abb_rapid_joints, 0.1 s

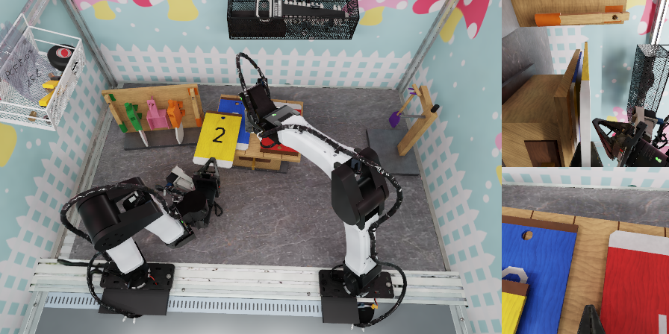R joints 38 114 96 -31 22 25, 457 -28 170, 70 7 -71, 9 -100 -1, 0. L joints -53 98 16 82 -47 -90, 303 109 149, 99 -10 -2, 1 -2 100, 4. Camera -139 -19 922, 48 2 -87, 4 -100 0
T_ROB_R: MoveAbsJ [38.0,113.8,96.1,-31.5,22.3,25.1], vmax, fine, tool0;
T_ROB_R: g_MoveTo 0.0;
T_ROB_L: MoveAbsJ [-52.9,98.4,15.6,82.1,-46.8,-89.9], vmax, fine, tool0;
T_ROB_L: g_MoveTo 4.4;

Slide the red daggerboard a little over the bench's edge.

T_ROB_R: MoveAbsJ [38.3,113.9,95.6,-31.7,23.3,25.8], vmax, fine, tool0;
T_ROB_L: MoveAbsJ [-52.7,98.3,15.4,82.7,-46.6,-89.6], vmax, fine, tool0;
T_ROB_L: g_MoveTo 0.0;
